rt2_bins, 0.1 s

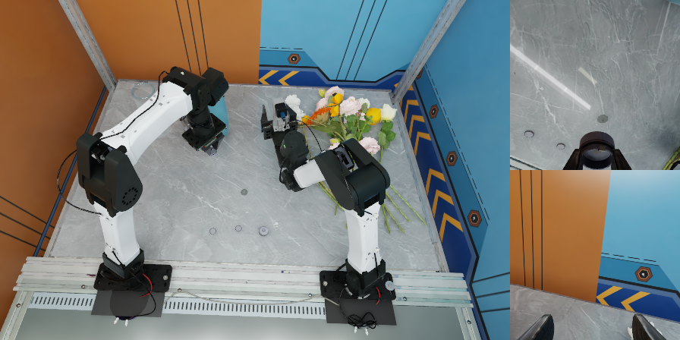R 479 -66 178, 96 23 17, 22 -97 11, 59. L 326 113 160, 2 -10 -99, 72 -69 8, 22. Camera -139 -12 837, 51 0 -86, 3 -100 2

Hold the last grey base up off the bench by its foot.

0 124 139 125 128 128 133 93 125 137 133 126 128 128 229
